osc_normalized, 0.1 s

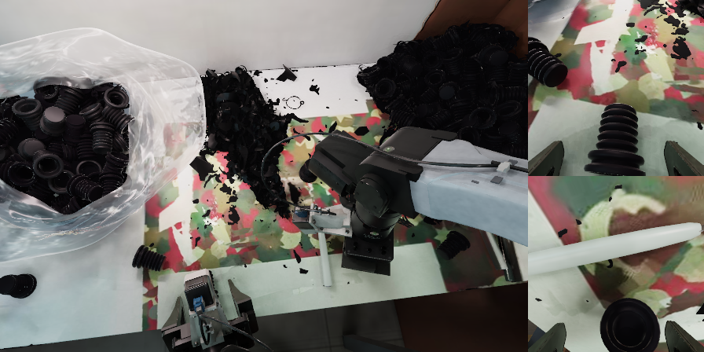R 233 -149 24, -13 -16 -98, 95 -29 -8, 80. L 171 116 15, 78 21 -59, 23 -97 -4, 80. Camera 148 48 541, 39 -7 -92, -9 -100 4

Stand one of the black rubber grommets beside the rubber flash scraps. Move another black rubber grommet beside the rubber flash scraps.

[-0.005, 0.002, -0.011, -0.039, 0.016, -0.001, -0.71, 0.002, -0.001, -0.010, -0.002, 0.005, -0.001, -0.39]
